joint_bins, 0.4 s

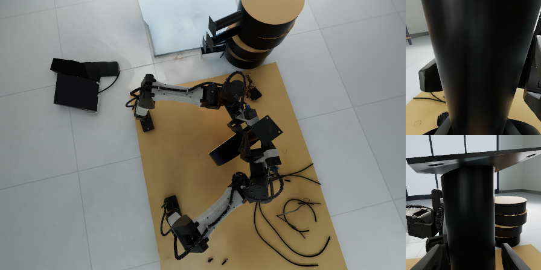R joints 15 114 94 49 -60 29, 462 -37 404, 20 95 23, 98 -19 -6, 63. L joints -23 120 110 4 58 3, 463 -43 353, 16 -99 -5, -99 -16 2, 40. Camera 266 -46 894, 5 13 -99, 94 -34 0

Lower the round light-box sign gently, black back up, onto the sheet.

129 128 129 125 128 126 168 128 128 127 128 128 128 0
